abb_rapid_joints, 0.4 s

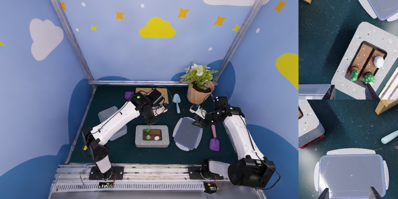R joints -6 72 68 -69 -32 -60, 259 -243 204, 30 48 -82, 85 -52 0, 47. L joints -48 99 108 -81 0 18, 241 30 246, 21 -24 -95, -90 -44 -9, 36. Camera -121 65 880, 63 -2 -78, -1 -100 2
T_ROB_R: MoveAbsJ [-6.1,72.1,68.0,-69.1,-31.9,-60.2], vmax, fine, tool0;
T_ROB_R: g_MoveTo 46.7;
T_ROB_L: MoveAbsJ [-48.3,98.8,108.2,-80.9,0.4,17.8], vmax, fine, tool0;
T_ROB_L: g_MoveTo 35.9;

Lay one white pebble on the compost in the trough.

T_ROB_R: g_MoveTo 47.2;
T_ROB_L: MoveAbsJ [-41.4,97.1,107.1,-79.6,-1.2,10.9], vmax, fine, tool0;
T_ROB_L: g_MoveTo 34.8;
